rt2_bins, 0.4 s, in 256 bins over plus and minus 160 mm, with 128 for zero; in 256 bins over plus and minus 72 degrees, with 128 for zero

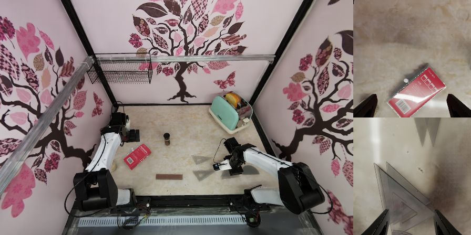R 176 -254 32, 2 -1 -100, 99 14 1, 57. L 327 337 165, 45 4 -89, 8 -100 0, 92. Camera -129 64 881, 64 -1 -76, -2 -100 -1

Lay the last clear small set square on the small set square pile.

0 128 128 123 128 128 128 104 128 128 128 128 128 128 0
